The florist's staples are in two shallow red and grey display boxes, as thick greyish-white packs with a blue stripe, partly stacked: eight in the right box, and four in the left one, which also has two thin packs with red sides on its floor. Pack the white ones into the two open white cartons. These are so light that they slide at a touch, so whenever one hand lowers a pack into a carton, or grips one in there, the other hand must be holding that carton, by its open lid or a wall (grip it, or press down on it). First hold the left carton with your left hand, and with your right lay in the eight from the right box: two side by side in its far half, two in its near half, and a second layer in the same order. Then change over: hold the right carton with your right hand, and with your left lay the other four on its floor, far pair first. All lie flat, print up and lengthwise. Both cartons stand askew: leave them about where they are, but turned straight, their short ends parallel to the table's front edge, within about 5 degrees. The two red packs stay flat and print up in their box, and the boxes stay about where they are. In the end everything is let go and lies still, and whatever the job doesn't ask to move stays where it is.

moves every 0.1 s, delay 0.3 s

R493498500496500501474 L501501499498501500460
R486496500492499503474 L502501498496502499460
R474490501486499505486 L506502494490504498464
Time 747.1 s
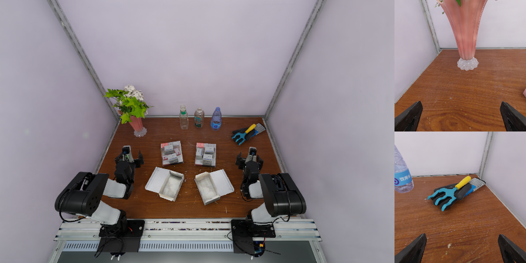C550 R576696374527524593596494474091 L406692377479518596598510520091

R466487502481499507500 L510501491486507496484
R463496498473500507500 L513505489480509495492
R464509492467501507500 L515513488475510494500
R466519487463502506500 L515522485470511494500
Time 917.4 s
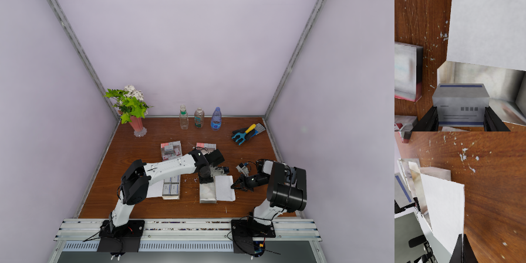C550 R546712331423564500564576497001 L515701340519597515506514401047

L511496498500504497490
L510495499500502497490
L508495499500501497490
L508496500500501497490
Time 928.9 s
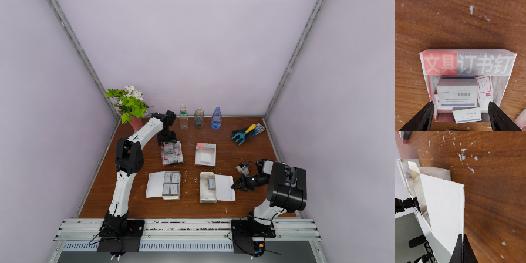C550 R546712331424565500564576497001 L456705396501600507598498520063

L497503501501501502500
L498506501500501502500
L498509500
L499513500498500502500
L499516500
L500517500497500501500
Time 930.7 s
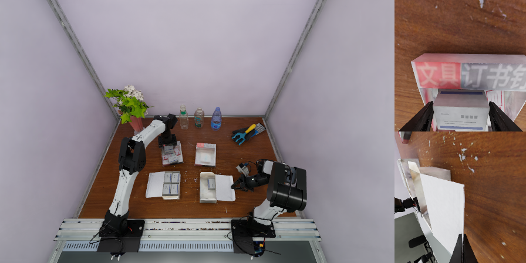C550 R546712331424564500564576497001 L455712396497600503598503519063

L501501500500500500489
hold
hold
hold
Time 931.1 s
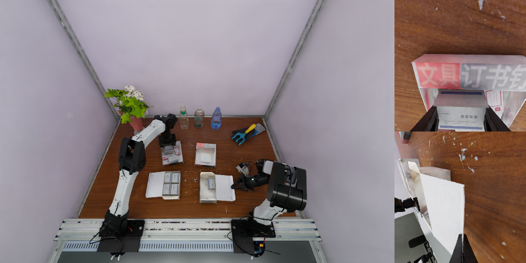C550 R546712331424564500564576497001 L455712397496600504598503519048

L500495500501500499480
L500489500502500499490
L500477500504500498490
L501465499506500497490
L501460499507507498490
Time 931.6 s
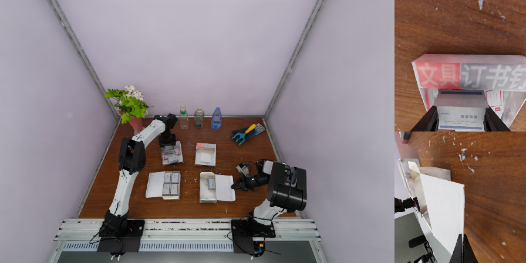C550 R546712331424564500564576497001 L455712397496600504598503519047

L503456498507514498490
L507456494506521499490
L511458489506525500490
L516464485506528500490
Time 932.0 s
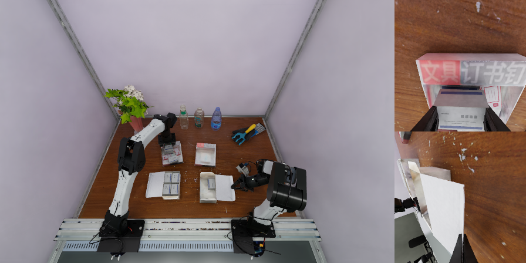C550 R546712331424564500564576497001 L455708397498600506599501515047

L520469482506530500490
L525477475505529501490
L529483473505528501490
L524486480505521500490
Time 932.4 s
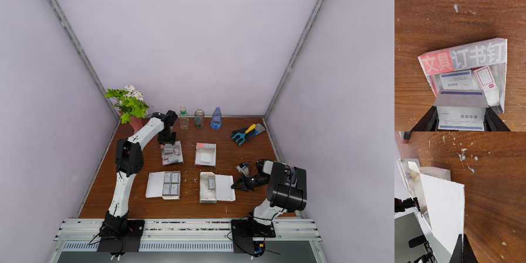C550 R546712331424564500564576497001 L458701393498600509600502491047

L526485480506521499490
L527484480507521498490
L521483483507517498490
L525483481507519497490
